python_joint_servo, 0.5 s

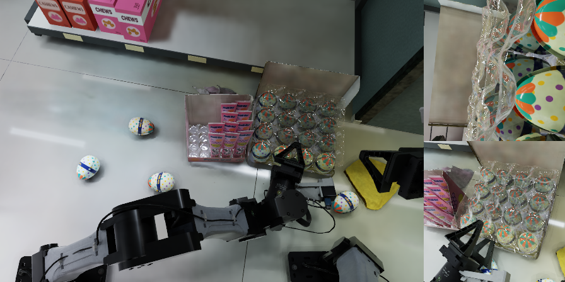R joints -48 54 73 -91 -45 -43, 180 -331 295, 68 31 -67, 16 -95 -28, 92. L joints -77 140 85 42 -50 67, 256 -236 91, 88 -44 -15, -23 -14 -96, 72. Camera 0 -4 785, 39 -4 -92, -2 -100 3
right.servo_j([-0.830, 0.936, 1.267, -1.580, -0.788, -0.743])
right.gripper.move(0.092)
left.servo_j([-1.345, 2.443, 1.482, 0.729, -0.869, 1.166])
left.gripper.move(0.072)

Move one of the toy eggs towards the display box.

left.servo_j([-1.416, 2.386, 1.414, 0.745, -0.938, 1.144])
